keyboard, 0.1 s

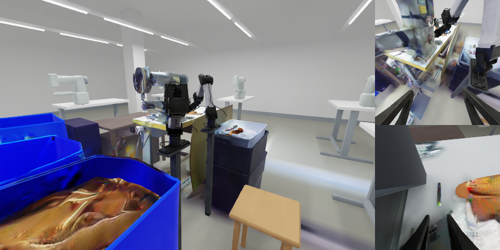R -12 314 1703, -63 62 47, 61 3 79, 34. L -66 185 1127, 13 38 92, 99 0 -14, 91. Camera 369, 0 26 97, 100 0 0

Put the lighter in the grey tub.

R> x1
